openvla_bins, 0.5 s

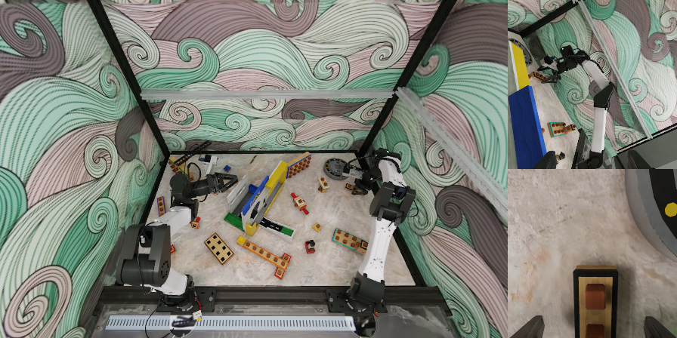R 514 93 1029, -22 54 81, 48 -66 58, 75. L -72 38 743, 96 -25 9, 4 -21 -98, 53. Camera 876, -1 -65 -76

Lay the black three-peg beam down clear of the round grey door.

126 134 135 128 128 128 202 128 128 128 128 128 128 142
